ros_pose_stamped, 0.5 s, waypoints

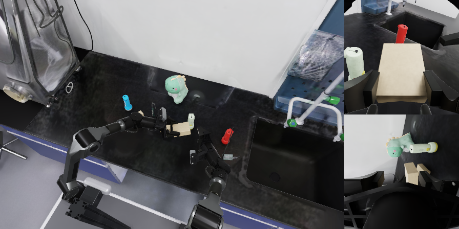R 416 -199 223, 74 59 -33, -28 -18 -94, 71. L 445 -71 164, 32 -87 -38, -88 -42 22, 57. Camera -68 -240 1154, 50 19 -84, 35 -94 0
right_pose: {position: {x: 0.4164, y: -0.1990, z: 0.2228}, orientation: {x: -0.728, y: 0.365, z: -0.241, w: 0.528}}
right_gripper: {position: 0.0711}
left_pose: {position: {x: 0.4453, y: -0.0710, z: 0.1637}, orientation: {x: 0.732, y: -0.394, z: 0.415, w: 0.370}}
left_gripper: {position: 0.0565}

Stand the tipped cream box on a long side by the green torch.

right_pose: {position: {x: 0.4378, y: -0.1327, z: 0.1899}, orientation: {x: -0.784, y: 0.246, z: -0.206, w: 0.531}}
right_gripper: {position: 0.0699}
left_pose: {position: {x: 0.4398, y: -0.0802, z: 0.1814}, orientation: {x: 0.703, y: -0.386, z: 0.413, w: 0.432}}
left_gripper: {position: 0.0455}
